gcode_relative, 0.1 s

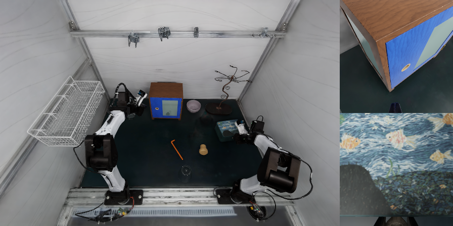R 333 -392 70, 53 8 -84, 15 -99 0, 24. L 485 217 209, 63 -53 -56, -64 -77 1, 0. Camera -130 65 883, 64 -1 -77, -1 -100 1

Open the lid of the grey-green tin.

T1 G91 G1 X1.7 Y0.6 Z13.1 A0.1 B0.8 C-0.1 S18.0
